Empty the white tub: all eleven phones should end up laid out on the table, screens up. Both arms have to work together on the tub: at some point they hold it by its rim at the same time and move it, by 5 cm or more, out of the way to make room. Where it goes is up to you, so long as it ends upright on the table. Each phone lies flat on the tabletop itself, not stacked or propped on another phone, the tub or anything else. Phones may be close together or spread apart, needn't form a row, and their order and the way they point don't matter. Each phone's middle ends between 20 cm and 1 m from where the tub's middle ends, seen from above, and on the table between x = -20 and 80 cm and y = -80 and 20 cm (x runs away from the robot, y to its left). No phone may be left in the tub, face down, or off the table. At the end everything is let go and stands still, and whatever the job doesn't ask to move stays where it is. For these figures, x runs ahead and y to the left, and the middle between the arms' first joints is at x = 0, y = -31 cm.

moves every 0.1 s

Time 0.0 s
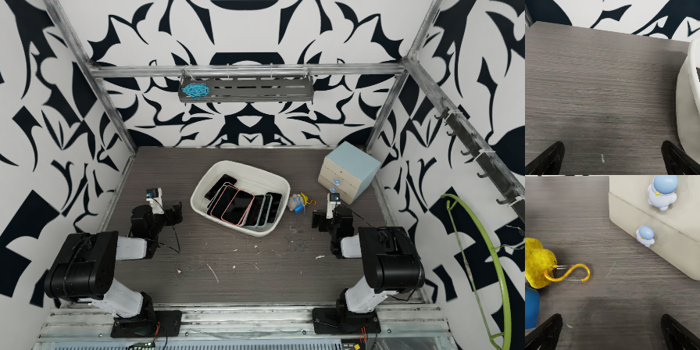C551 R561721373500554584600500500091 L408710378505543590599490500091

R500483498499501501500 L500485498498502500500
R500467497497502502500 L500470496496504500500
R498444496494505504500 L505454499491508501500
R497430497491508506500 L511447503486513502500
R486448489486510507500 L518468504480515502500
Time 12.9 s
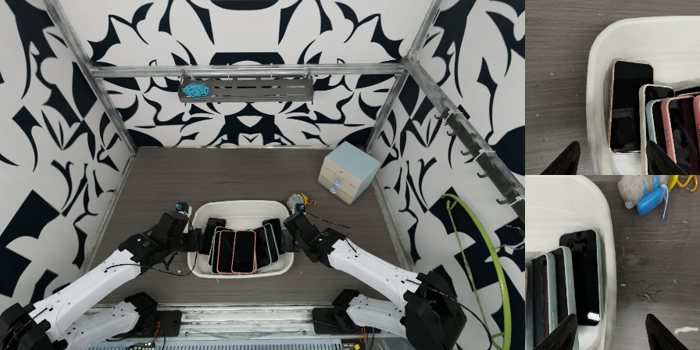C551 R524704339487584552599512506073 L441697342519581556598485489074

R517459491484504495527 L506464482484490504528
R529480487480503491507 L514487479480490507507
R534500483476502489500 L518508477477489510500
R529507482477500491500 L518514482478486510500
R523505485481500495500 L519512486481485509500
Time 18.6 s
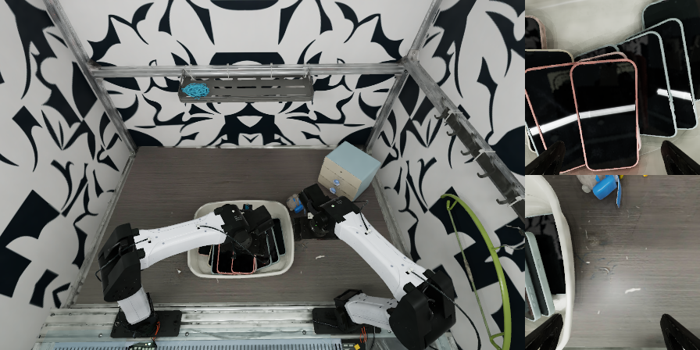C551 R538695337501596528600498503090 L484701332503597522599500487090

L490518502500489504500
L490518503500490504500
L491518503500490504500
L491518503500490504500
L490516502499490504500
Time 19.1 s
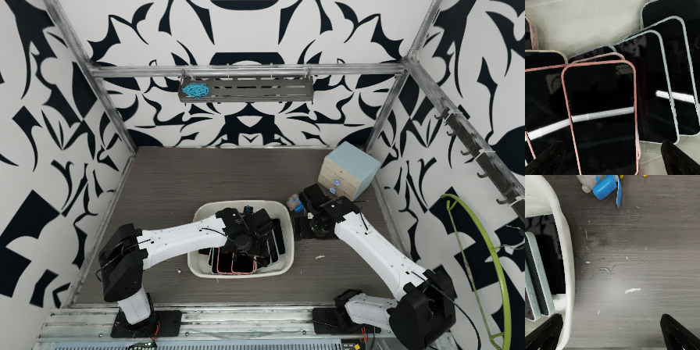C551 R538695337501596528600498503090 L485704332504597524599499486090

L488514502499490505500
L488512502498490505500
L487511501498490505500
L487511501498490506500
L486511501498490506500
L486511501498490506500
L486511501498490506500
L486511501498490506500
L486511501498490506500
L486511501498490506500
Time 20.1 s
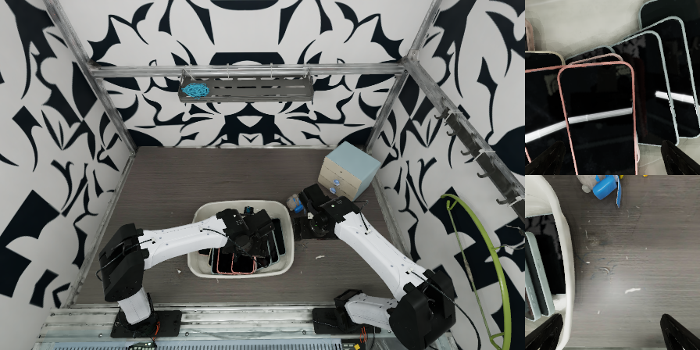C551 R538695337501596528600498503090 L485705332505597524599499486090

L486511501498490506500
L487509501498490505500
L489505500499492503500
L492502500499494502500
L494501500499495501500
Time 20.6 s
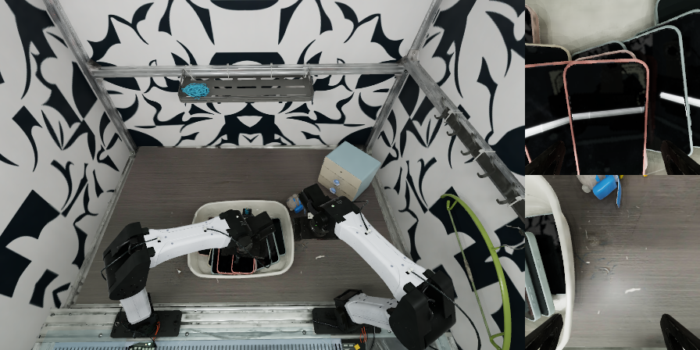C551 R538695337501596528600498503090 L483708332500597523600503490090

L495500500499496501500
L496500500500496501500
L496500500500496501500
L496500500500496500500
L496500501499496500500
L496500501499496500500
L496500500499496500500
L497500500499496500500
L497500500499497500500
L497500500499497500500
L497505502500497500500
L498511504500497499500
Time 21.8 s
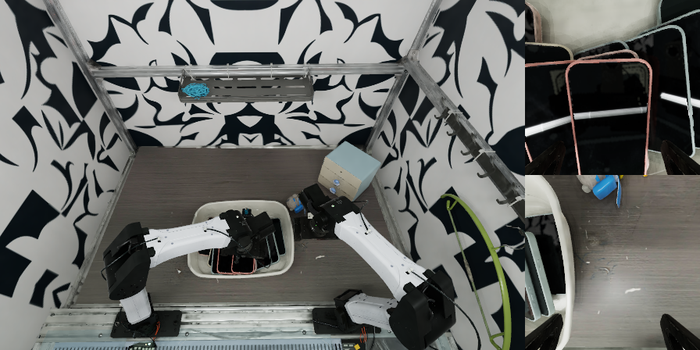C551 R538695337501596528600498503090 L483708332499597523600503491090

L497514504500497499500
L498515505500497499500
L498516504500497499500
L497518503499497500500
L496516502499497501493
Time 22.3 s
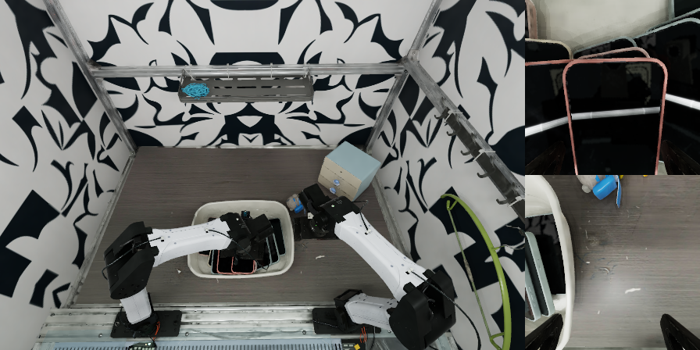C551 R538695337501596528600498503090 L481712332498597523600504492089

L495516501499497501493
L497516501499497500495
L498516501498497500500
L498516501498497500500
L499515501498498500500
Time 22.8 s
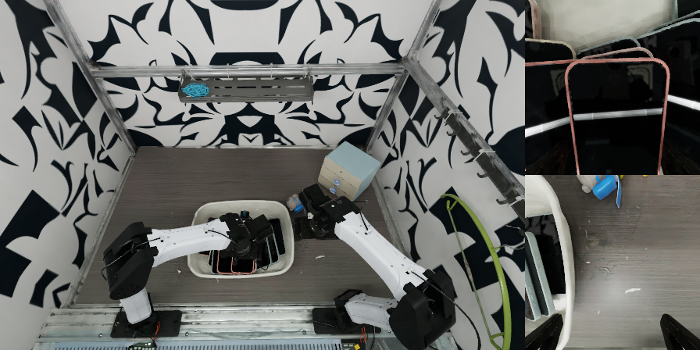C551 R538695337501596528600498503090 L481712332497597524600505492084

L499516501498497500492
L498516501498497500492
L499515501498497500500
L500515501498498499500
L500515501498498499500
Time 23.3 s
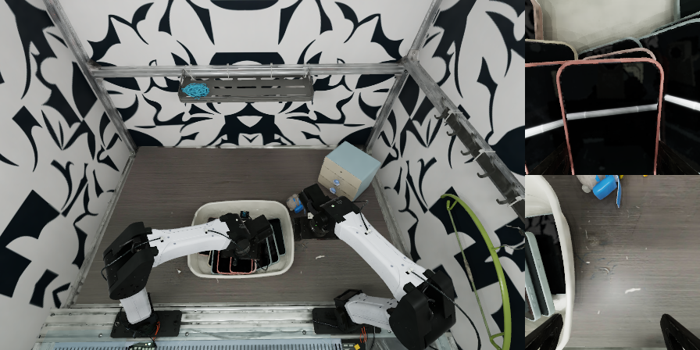C551 R538695337501596528600498503090 L480712332497597524600505492077

L500515501498497499500
L500515501498497499483
L500515501498498499484
L501515501498498499486
L501515501498497499486
L501515501498497499486
L501500500498498499490
L502485500498498499490
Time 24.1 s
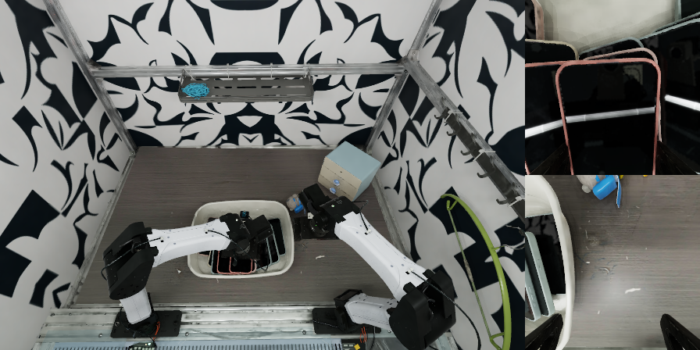C551 R538695337501596528600498503090 L480712332496597524600506492075

L502482500498498499490
L503467501498498498490
L502456502498497497490
L500449502498497497490
L489456512499497497490
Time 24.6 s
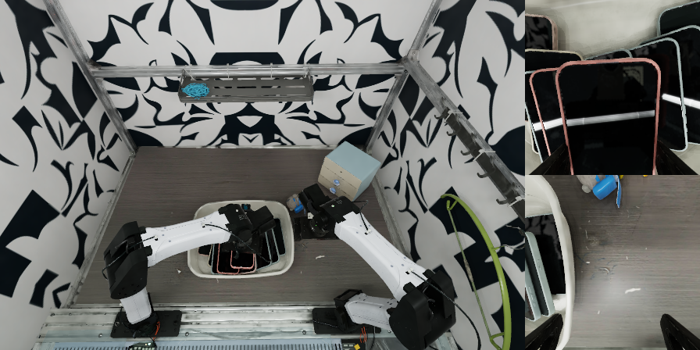C551 R538695337501596528600498503090 L482702334497597524600505493075

L476465519498497498490
L469472525498498498490
L469474529499499497490
L474475530501501495490
L475477531502501494490
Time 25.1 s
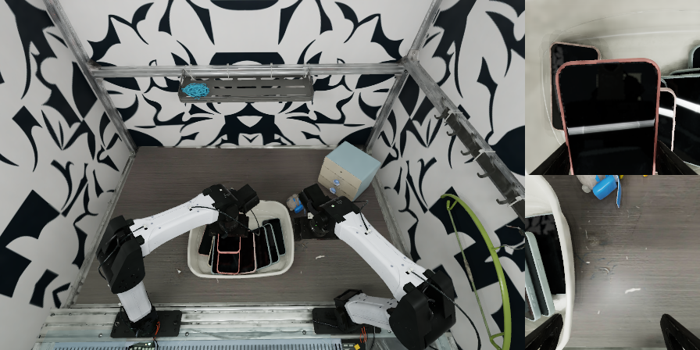C551 R538695337501596528600498503090 L469698345492598520600509497075

L476479532502501493490
L476480533502501493490
L478480535503502492490
L480479537504502492490
L481481538504502492490
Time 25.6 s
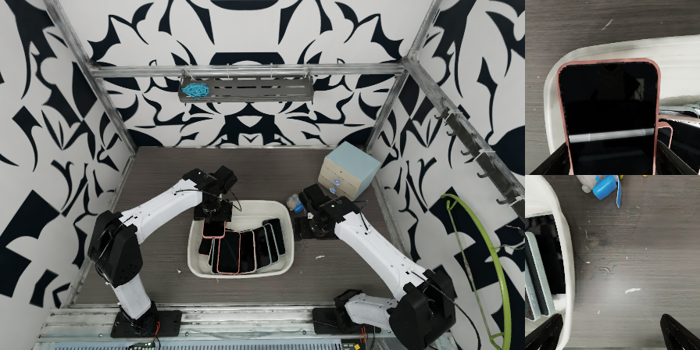C551 R538695337501596528600498503090 L455697358493598518600508498075

L481483539504502493490
R491500499500500501500 L481487539503502494490
R483500498500500502500 L480491539502502495490
R476500498 L480491538502502495490
R466499497499501504500 L479490538503501495490
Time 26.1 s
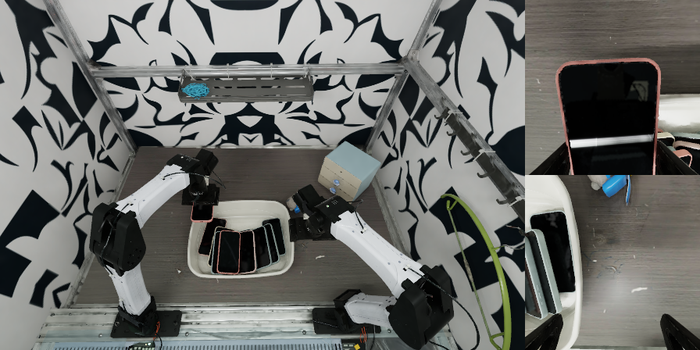C551 R534695336500596527600499504090 L444696372494598518600506499075

R460499496499502505500 L479489538503501494490
R455499496499502506500 L478489537502501495490
R468500497500503505500 L487489526502502495490
R467499497500503506500 L487491525502502495490
R463499497500503506500 L485492526502501495490
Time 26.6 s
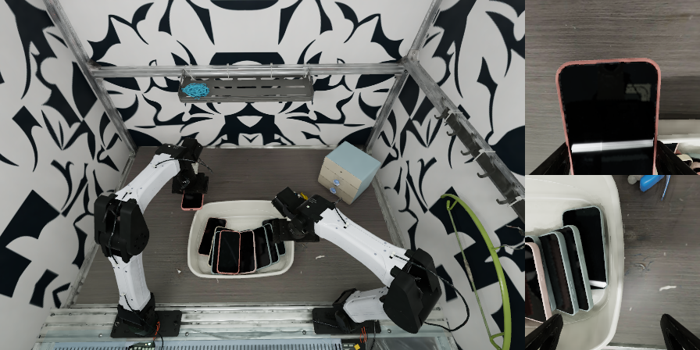C551 R520695334496597525600503504090 L434696383495598517600505499075

R453498496499502507500 L481492534502501495490
R462499497499502506500 L485492528503500496490
R464500496499502507500 L483496526503500496490
R462499495499502507500 L483499525502500496490
R453499494499501508500 L481502532503500495490
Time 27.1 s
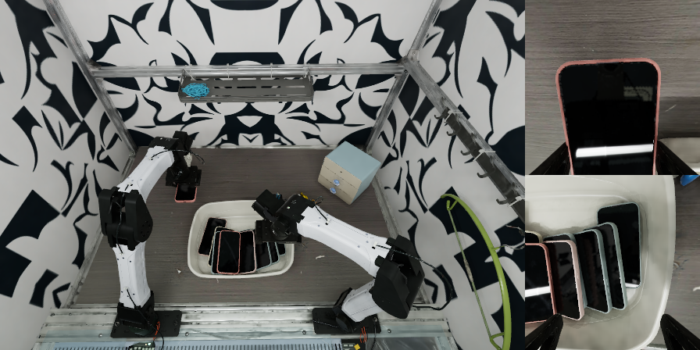C551 R506695333490597523600509504090 L425699393496599516600504500075

R461499496499501507500 L487500527503500495490
R462500496499502507500 L484504526503500496490
R460499495499502507500 L485505528504500496490
R452499494499501507500 L483509533504500496490
R462500494499500506500 L490506526504500496490
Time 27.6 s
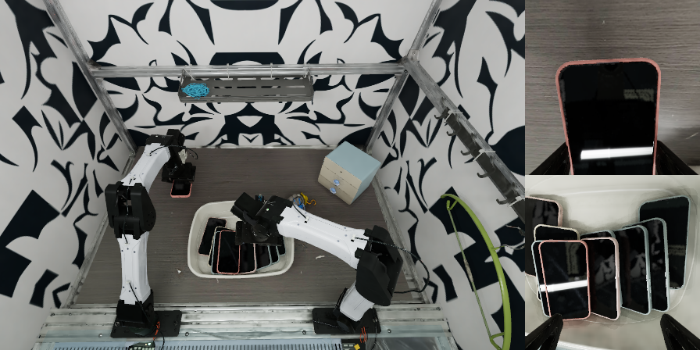C551 R490695331484596522599515505090 L417706402496599515600504500075

R465504495498501506500 L489509522504500496490
R468506495498501505500 L491509519504500496490
R465507495499501505500 L493509521505500495490
R467507494499500505500 L494509522506499495490
R473505495499500504500 L495505521506499496490
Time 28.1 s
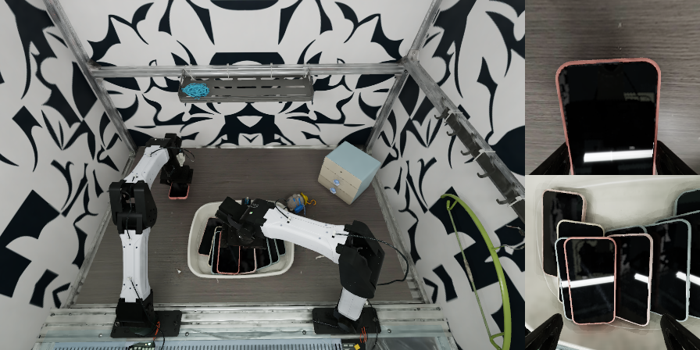C551 R480698330480596520598519504090 L412714405496599512600504500075

R480506497500501504500 L498501518507499496490
R484507498500500503500 L501499516507499496490
R488510497 L502498514507499496490
R490512497 L502501511505499496490
R491513496 L502502509504499496490
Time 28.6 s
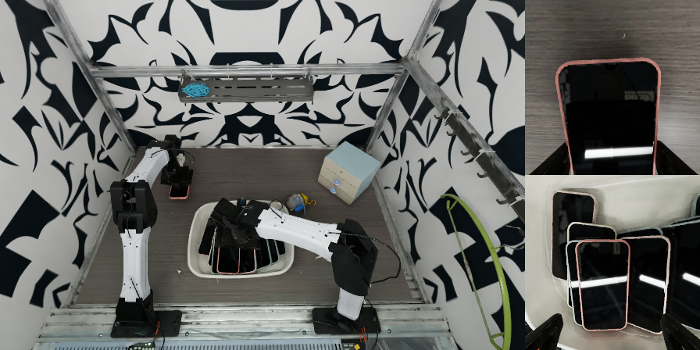C551 R475699331478595521598522503090 L411717408496599515600504500075

R491514495 L502503509504499496490
R492515494 L502504508504499496490
R495513494 L502503507503499496490
R497511494 L502499507503499496490
R499510494 L502496508504499496490
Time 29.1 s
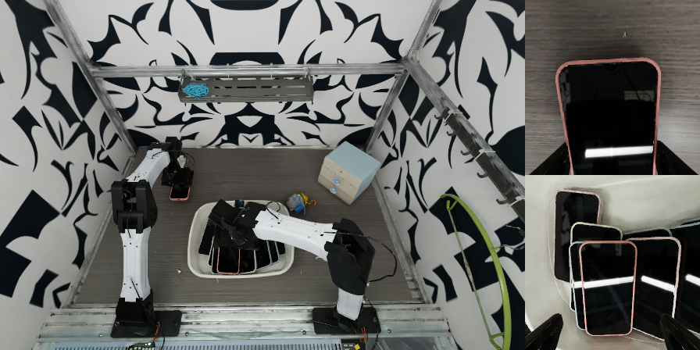C551 R473701331477595521597523503090 L412719408496599515600504500075

R499510494 L502495508504499496490
R499510494 L502495508504499496490
R499509494 L502495507504499496490
R499509493 L502495507504499496490
R499509493 L502495507503499496490
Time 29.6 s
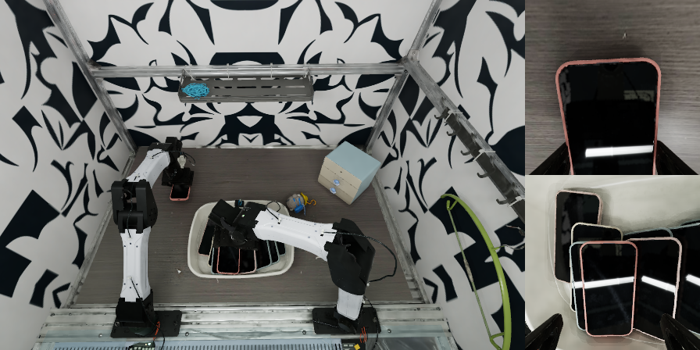C551 R473701331477595521597523503090 L412720408496599515600504499075

R500510493 L502494507504499496490
R500509494 L502493507504499496490
R499509494 L502493507504499496490
R499509494 L502493507504499496490
R499509494 L502493507504499496490
R500509494 L502493507504498496490
R499509494 L502493507503498496490
R499509494 L502493507503498496490
R500509494 L502493507504498496490
R499509494 L502492508504498496490
R499509494 L502492507504498496490
R499509494 L502492507504498496490
R499509494 L502492507504498496490
R499509494 L502492507504498496490
R500509494 L502492507504498496490
R500506496 L502492507504498496490
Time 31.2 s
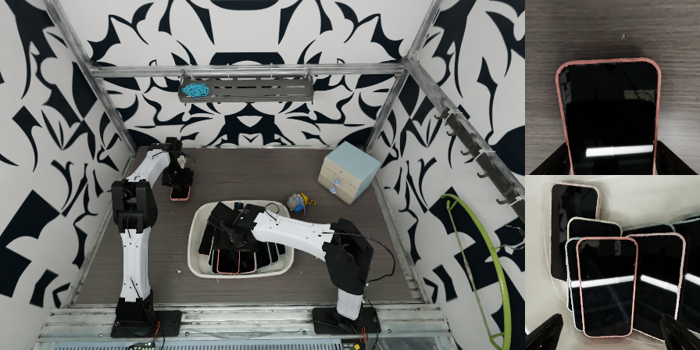C551 R473703330478595520597522504090 L412720408497599515600503499075

R500502498 L501492506503499496490
L501493505503499497490
L501493504502499498490
L501493504
L501493504
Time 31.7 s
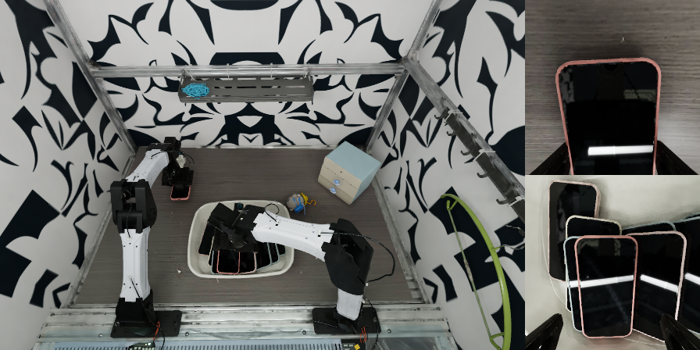C551 R473703330478595520598522504090 L412720409500599516600501500075

L501493504
R494509501502502500500 L502498506503500499490
R487518502504504499500 L503502509504501499490
R486525502504503498500 L504507508504502499490
R488527503504502497500 L504512505503503499490
R493523505504502497500 L505515502501503499490
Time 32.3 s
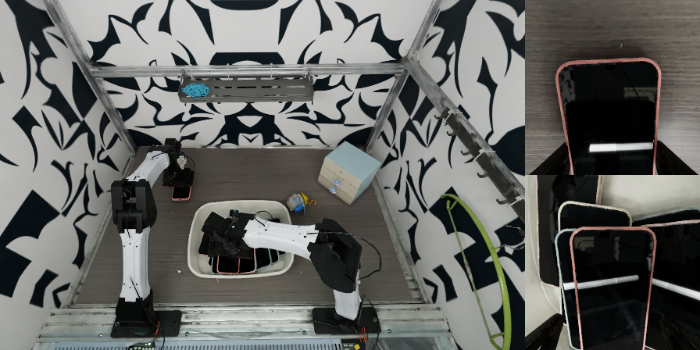C551 R469712328480596520598520503090 L412723410500598518600500499075

R494519507504502499500 L505513503501503499490
R495515507503501499500 L504510503502503499490
R497513506503501499500 L504511502501503499490
R498515505503501499500 L504511501501503499517
R499520505502501498500 L504511501500503499517
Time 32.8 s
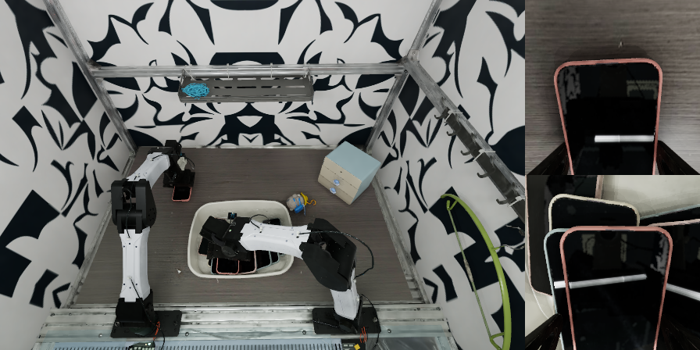C551 R468715328480596522598520503090 L412724410501598519600500498084

R499520505502501498493 L503509501500502499513
R500519505501501498493 L503508499
R501518505501501497500 L503508497
R504518505501502496500 L503509496498502500500
R504518505501502496500 L502509496497502500500
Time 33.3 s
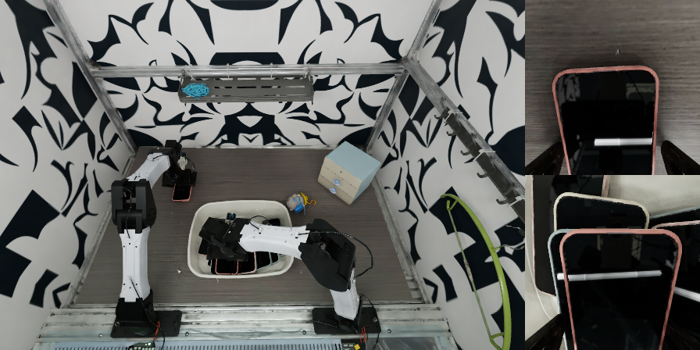C551 R466716328479595522598521504084 L412724411501598521600499498090

R504518505501502496500 L502508496497502500500
R504518505501502496492 L502508495497501500500
R504518505501502496492 L502508495497501500500
R506518505501502495500 L502508495497501500500
R507518505500502495500 L501508495
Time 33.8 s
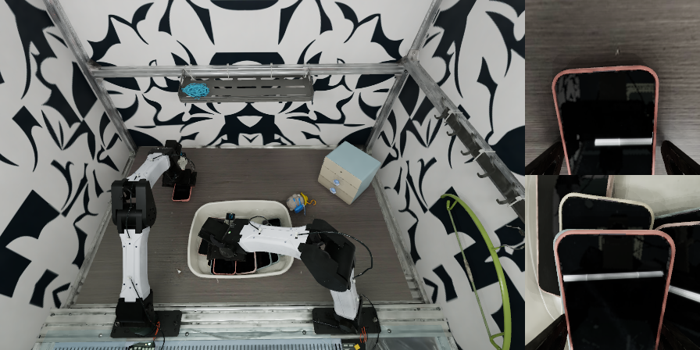C551 R465716328478595523597522504077 L412724411501598521600499498090

R508518505500502495500 L502508496
R508518505500502495500 L502508496497501500500
R507518504500501495483 L502508496
R507518504500501495483 L501508496
R508519503500501494486 L501508496
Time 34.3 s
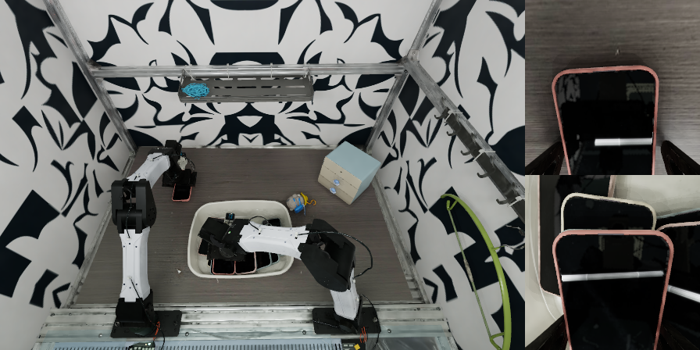C551 R465716328477595523597523504074 L412724411501598521600499498090

R508519503500501494486 L501508496
R508518503500501494486 L502508496
R513501503500501494490 L502496496
R518483502500501494490 L501484495
R521460502500501493490 L507467486
R522438502500501493490 L514455476498501502500
R531436505502501495490 L520453465498500502500
R539442508503501499490 L523450462500500503500
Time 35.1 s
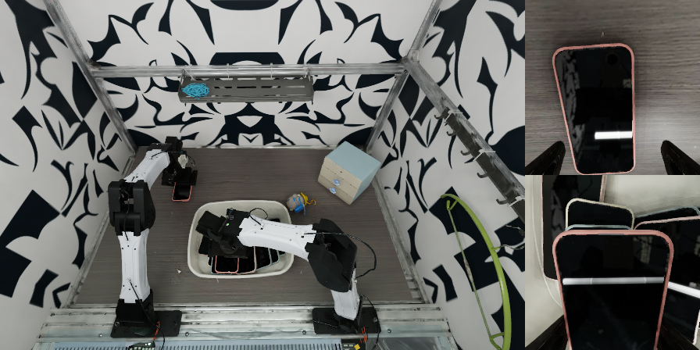C551 R470706327484597520599516503075 L417715405502598519600499496090

R551455508503501498490 L522454462500499504500
R541470507503501498490 L512470473500498504500
R540482505502499497490 L509477473499497504500
R542488505502498497490 L509478469498496505500
R549488506502498497490 L513473464498496505500
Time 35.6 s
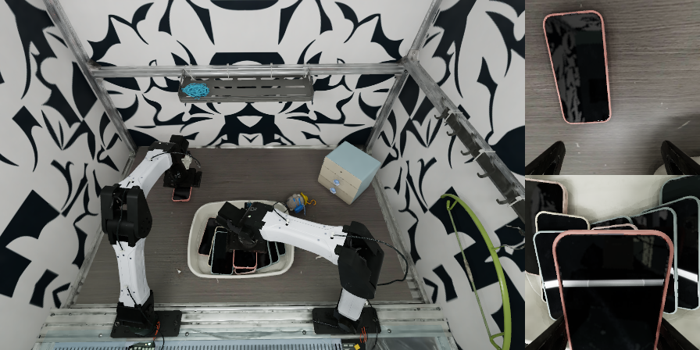C551 R486700328489597519599511501075 L424705395499598518600502496090

R538484507503499499490 L512472472500497504500
R536482506503498501490 L512473470501497504500
R537485505503497500490 L511478466500497505500
R546488505502498499490 L514480460499497506500
R536487506503498500490 L512481469500497505500
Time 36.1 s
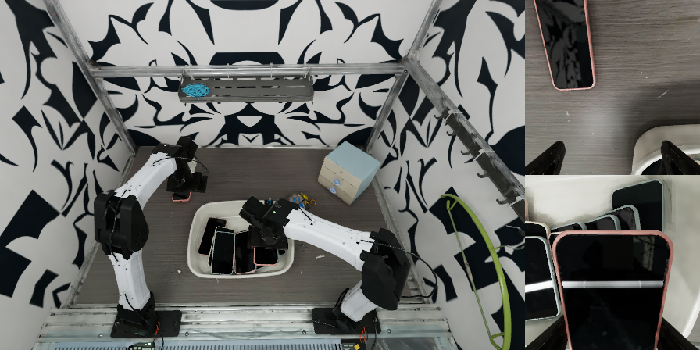C551 R502699330491598519600509500075 L431698384496598517600505496090

R535487504503497500490 L512483468500496505500
R537488504502497499490 L511488465500496506500
R545490504502498498490 L514490458499496507500
R536489503502498499490 L511490467500497505500
R536490501502496499490 L510490468501496505500
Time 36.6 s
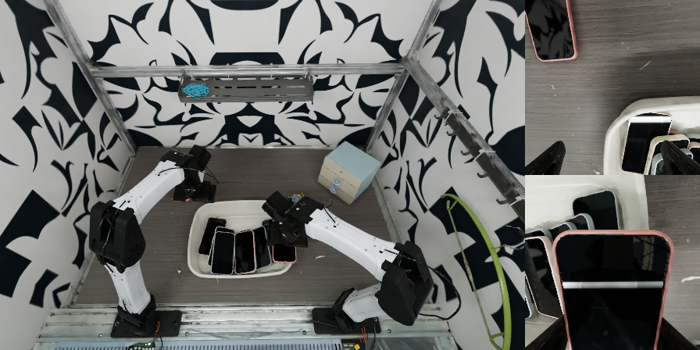C551 R516698331493598520600507499075 L440695372493598517600508495090

R538491501501496498490 L509493466501495505500
R546492503501497498490 L511495460500495507500
R536491501502497498490 L510493468501496505500
R535491500502495498490 L509493468501496505500
R537492500501495498490 L508494466501495506500
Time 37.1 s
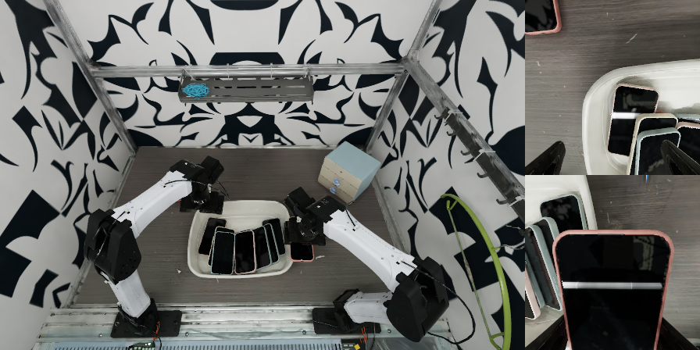C551 R530697332496598519600505499075 L447695361489598516599511497090

R545494501501496497490 L510495460501495507500
R536493500501496497490 L508494467501496506500
R533495498501494498490 L506494468501495506500
R535497499501494498490 L506494467501494506500
R544500500501496498490 L508496460501495507500
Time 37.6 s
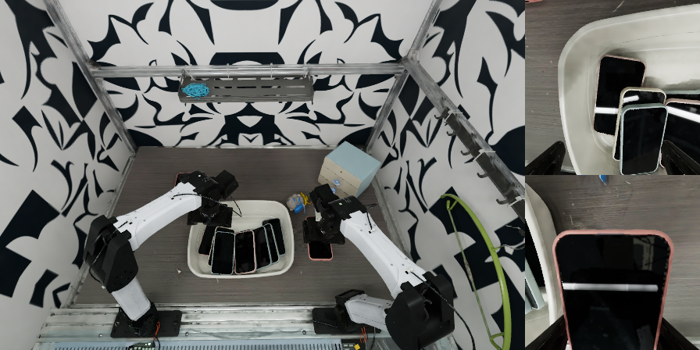C551 R545698333499598518600502497075 L455695348486598515599515498090

R533498500502495498490 L505495466501496506500
R531499500502494498490 L503495467501495506500
R532502502502493498490 L504494467501495506500
R541505503503495497490 L507495462501495507500
R531502504504495498490 L503495468501496506500
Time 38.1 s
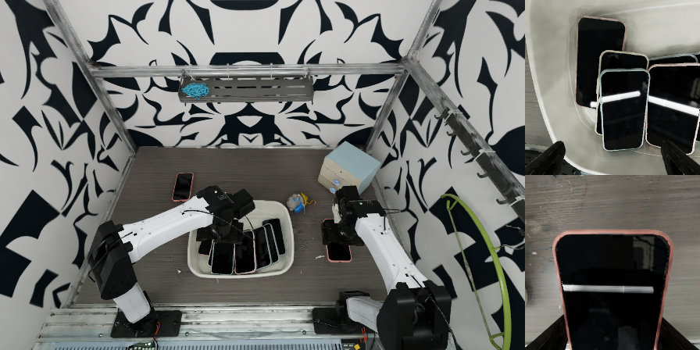C551 R561702332502599515600499496075 L464695335483597515598517497090

R529502505504493498490 L501498470501495506500
R532502507505493498490 L500502470501495507500
R540506507504495497490 L503505465501496507500
R530504506504495497490 L500505471501497507500
R529506507503494497490 L492510482501496507500
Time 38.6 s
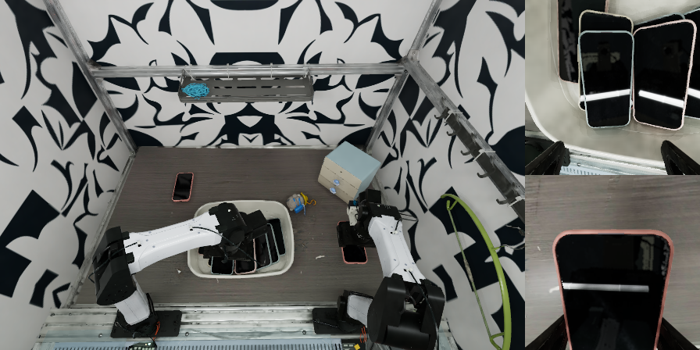C551 R573705333504599515600497498075 L470696323482597515598519498090

R533506508503494498490 L486516491500495506500
R542509508503495497490 L484520494500496506500
R532506507503495497490 L489514498501498504500
R527508508504494498490 L493506500502499502500
R524510508504494498490 L495501501502499502500
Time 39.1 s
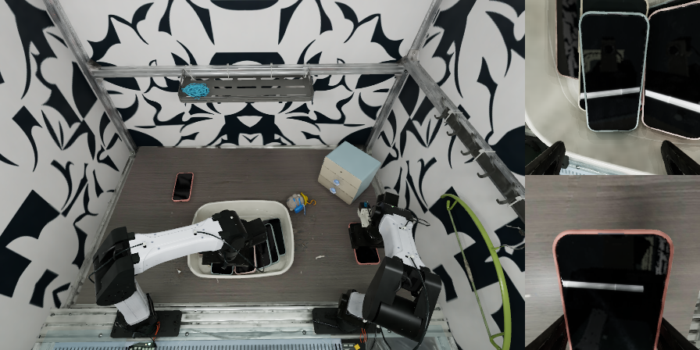C551 R586710334505599515600495499075 L467701322478597514598522501090

R526513507504496498490 L494500500502499502500
R524511506504496498490 L493499500502499503500
R519506507504496498490 L492499500501499503500
R513505508505496498490 L491499500501499503500
R507505507504497499490 L491499500501499504500
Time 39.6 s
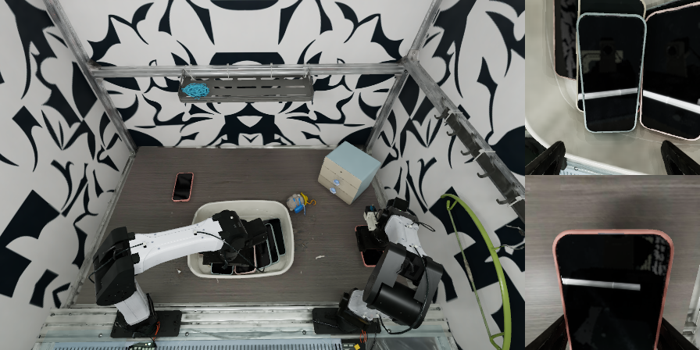C551 R593716334506599515600493501075 L468701322479597514598521501090

R504506505504497500490 L492499499501499504500
R504505505503498500490 L492499499501499504500
R504504505503499500490 L491499499501499504500
R504504505503499500490 L491499499501499504500
R504504504503499500490 L491499499501499504500
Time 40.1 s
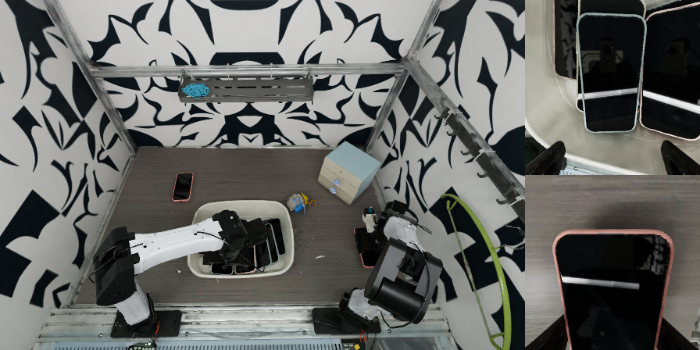C551 R593720335506599515600493502075 L468701322479597514598521501090

R503502504503499500490 L491499499501499504500
R503499504503499500490 L491499500501499504500
R503497504503499500490 L491499500501499504500
R503496503503499500490 L492499500501500503500
R502496503503499500490 L492499499501500503500
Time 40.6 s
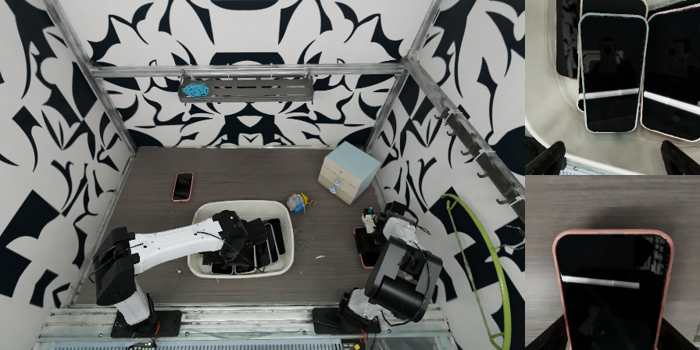C551 R593721335507599516600493502075 L467702322479597514598521502090

R502496502 L492499499501500503500
R502496502 L493498500
R502496502 L494498500
R502495502 L494498500
R502495503 L494498500
R502495503 L494498500
R502495503 L494498500
R502495503 L494498500
R502495503 L496497500
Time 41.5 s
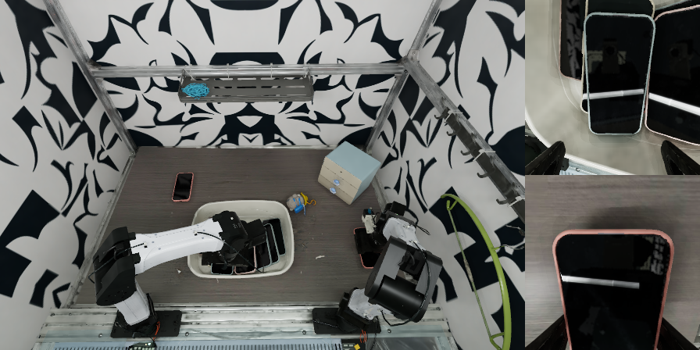C551 R593722335506599516600493502075 L466702322476596515597523502090

R502495503 L497497500
R502495502 L498497500
R502495503 L499497500
R502495503 L499497500
R501495503 L499497500
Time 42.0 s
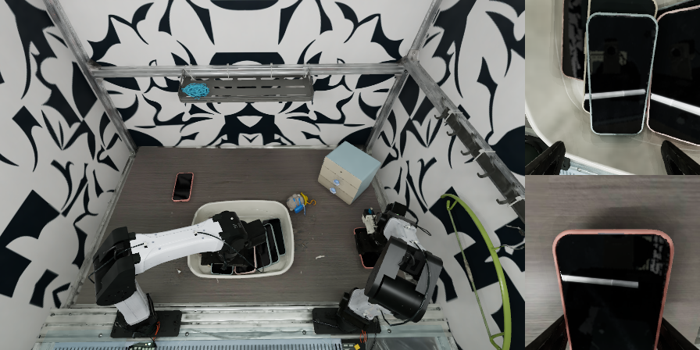C551 R593722335505598517600494502075 L466702322476596515597524502090

R502495503 L499497500
R502495503 L499497500
R502495503 L500498500
R502495503
R502495503
R502496502
R501500503501500502490 L504511503500502497500
